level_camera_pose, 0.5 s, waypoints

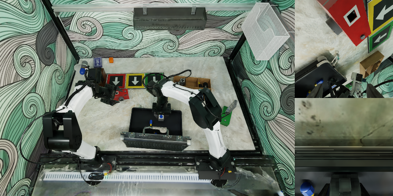R 66 857 385, -2 96 -26, 100 0 -7, 32. L -174 759 474, 55 79 28, 31 -50 81, 56. Camera 888, -1 85 52, 100 2 0
R517714346498596474600500493032 L457690368555579528531450581056

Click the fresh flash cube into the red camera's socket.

R516696349485596474597510480016 L472688360566566535556425537056
